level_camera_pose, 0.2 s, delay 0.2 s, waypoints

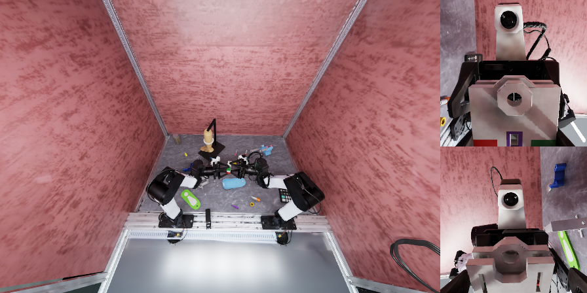R 80 690 403, -98 6 17, 4 99 -9, 87. L 53 683 383, 100 -2 7, -3 -100 9, 63. Camera 873, 1 77 64, 100 -1 0
R520673351402506517504599491087 L513671346600498507497400509063

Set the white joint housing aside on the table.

R519671352402506519504600491087 L513671346600498508498400509022
